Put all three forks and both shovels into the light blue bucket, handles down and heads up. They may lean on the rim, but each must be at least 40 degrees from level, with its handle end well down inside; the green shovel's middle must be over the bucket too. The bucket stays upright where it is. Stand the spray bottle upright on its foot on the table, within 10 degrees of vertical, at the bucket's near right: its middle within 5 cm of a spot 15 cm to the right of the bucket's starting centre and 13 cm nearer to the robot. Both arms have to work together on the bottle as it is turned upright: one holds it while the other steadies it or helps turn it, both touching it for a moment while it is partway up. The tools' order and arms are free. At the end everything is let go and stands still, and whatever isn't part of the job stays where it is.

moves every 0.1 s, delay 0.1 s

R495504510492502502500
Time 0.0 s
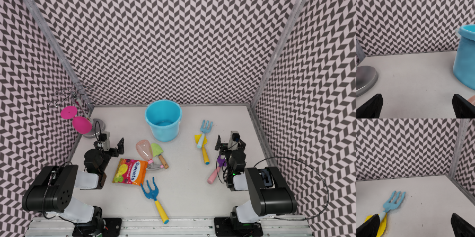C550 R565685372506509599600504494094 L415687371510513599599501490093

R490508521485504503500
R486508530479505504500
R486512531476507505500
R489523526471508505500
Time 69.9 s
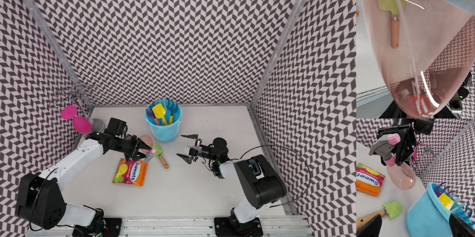C550 R498676351403499526520433572089 L466677345579560511544432559040

R474492492522491503500 L514468495500506471490
R477489498517495503500 L511470495501506475490
R480489502512497503500 L509472496502506478490
R482491504508499502500 L507475496503505480490
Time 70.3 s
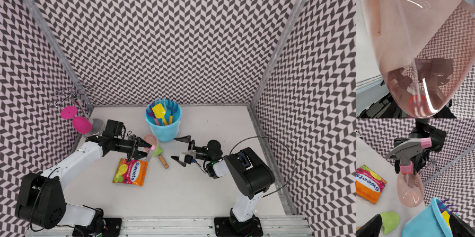C550 R491674348402494517515423562089 L469672345589545509531427561039

R484495505505500501500 L505478495502505483490
R485497505503501501500 L504479494502505484490
R485499507 L503478495503505485490
R485501508 L503480494503505486490
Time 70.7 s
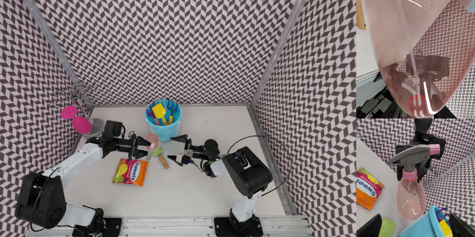C550 R488673348401492514515421559089 L470671346593536508524425562039

R486501509 L502481494503504486490
R489502508 L502482493503504488490
R492503507 L501483493504505490490
R493504507 L501483494505505491490
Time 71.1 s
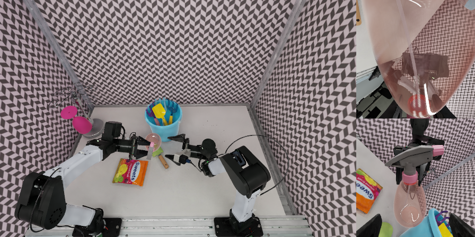C550 R486672348401491514515420559089 L471670346594532508520425563039

R494504507 L500484493505505492490
R494504506 L500484493505505493490
R494504506 L500487493504504494490
R495503505 L500491494502504495490
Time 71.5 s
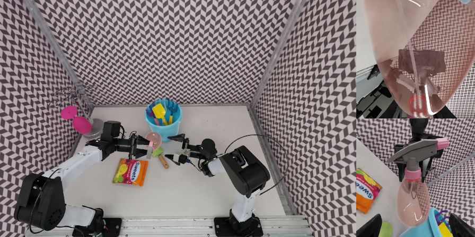C550 R485672349401492515516421559089 L471667345596528507518423561039

R497502504 L500496496501503497490
R499500502
hold
L500502500
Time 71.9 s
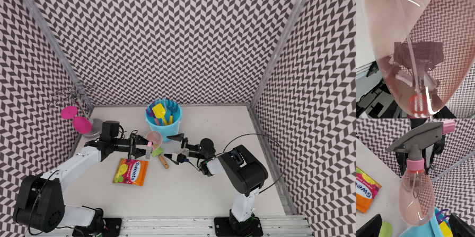C550 R485673350402492516516421559089 L471665344597524505517421559039

L500502501
L500502501
L500503501
L500502501
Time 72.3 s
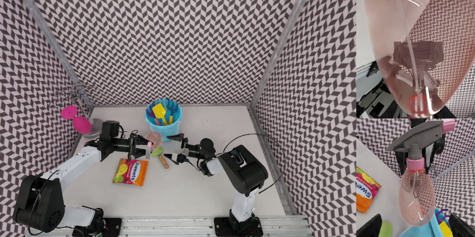C550 R484673350402492516516421559089 L471665344597524505517421558039

L500502501
L500502501
L500502501
R487497501501500500500 L500502501499499501506
R475494503 L500502501
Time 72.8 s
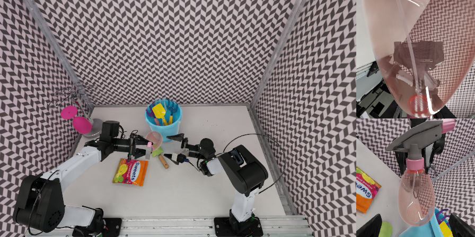C550 R484673350402492516516421559089 L471665344597524505517421558039

R466493505 L500502501
R468497509 L500502501
R481502509499504498500 L500502501
R485504510498504498500
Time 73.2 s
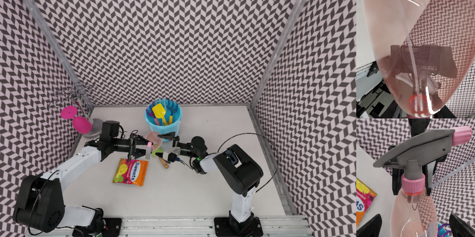C550 R474669350401490513516419557089 L471665344597525505517421558040

R486504509499503498500
R484502508
R486502507
R489503506
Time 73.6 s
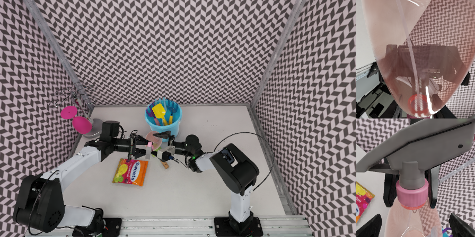C550 R468670352401492515515419557089 L470666344597525505517421559040

R493503505
R497502504
R499502503
R500501503500502500495
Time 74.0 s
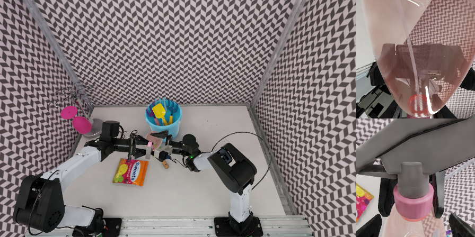C550 R466670352401493515515420558089 L470666344597525505517421559040

R500500503500501500495
R500500502500501500491
R500501502500501500491
R500501501500501500491
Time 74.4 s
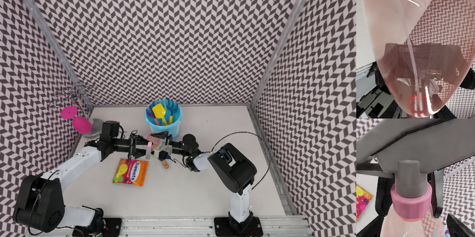C550 R466670353402493516515420558078 L470666344597525505517421559040

R500500501500501500491
R501499502500501501491
R501498502500501501491
R501498501500501501491
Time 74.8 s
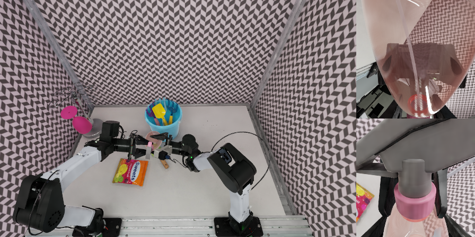C550 R466671353402493516515420558069 L470666344597525506517421559040

R501498501501501501491
R501498501500501501491
R501498501501500501491
R501498501501500501491
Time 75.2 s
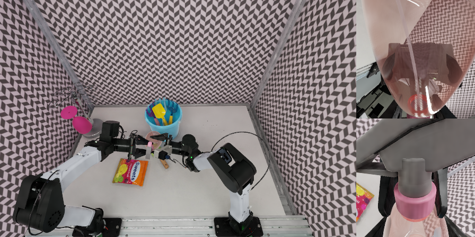C550 R466671353402493516515420558064 L470666344597525506517421559040

R501498501501500501491
R501498501501500501491
R500498500501500500495
R500498500501500500495
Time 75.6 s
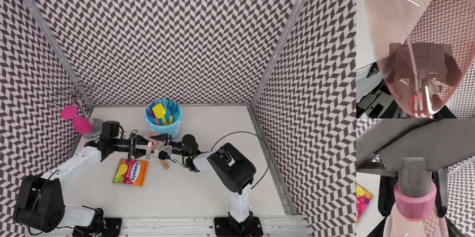C550 R466671353402493516515420558062 L470666344597525506517421559040

R500498500495500500495 L500498500495500499500
R500498500490500500506 L500497501490500499500
R500498500483500500500 L501494503482501499500
R501497501477500501500 L501492504476501500500
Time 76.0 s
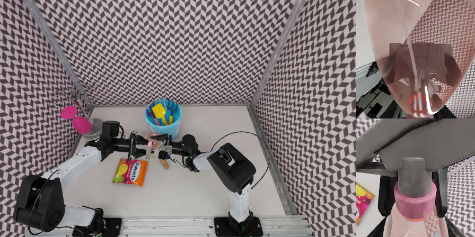C550 R466672353402494516515424563062 L470666345597526504517425564040

R501495500474501501500 L501490504474501500500
R500494499474500500500 L500489502474500499500
R500493498481500500500 L500490500481500499500
R499494498488500500500 L499492499487500499500
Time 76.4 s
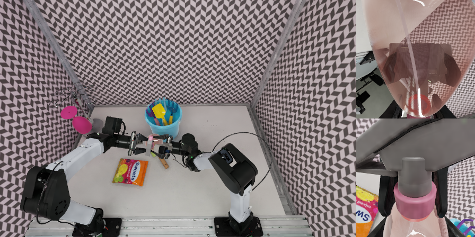C550 R466672353402498518516439578062 L471665347596526498517441578040

R499494499493500500500 L499493499492500499500
R500493499495500500500 L500494499495501499500
R500493500497501500500 L500494499496501499500
R500493500 L500494499497501498500
